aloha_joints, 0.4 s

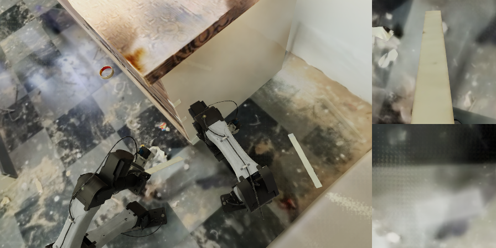R joints 20 74 72 -88 0 84, 181 -151 178, -1 0 -100, -90 -44 1, 91. L joints -45 50 76 -89 0 -1, 109 111 263, 31 -32 -89, -70 -71 1, 25. Camera -169 -163 1107, 46 10 -88, -16 -97 -20
[-0.792, 0.871, 1.320, -1.556, -0.003, -0.012, 0.27, 0.350, 1.297, 1.251, -1.534, -0.005, 1.467, 0.99]

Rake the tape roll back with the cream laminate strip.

[-0.389, 0.916, 1.346, -1.530, 0.019, 0.064, 0.00, 0.350, 1.297, 1.251, -1.534, -0.005, 1.467, 1.00]
